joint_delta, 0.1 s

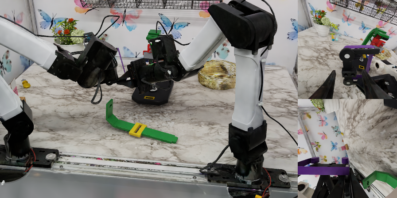R joints 46 97 44 28 -23 90, 260 73 133, 28 88 -38, -29 -30 -91, 8. L joints -64 68 30 3 -59 -47, 259 123 171, 96 2 -29, 9 -96 25, 55. Camera -722 -154 617, 87 12 -48, 14 -99 0

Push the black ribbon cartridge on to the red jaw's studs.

R500500500500500500492 L504504499519506507501
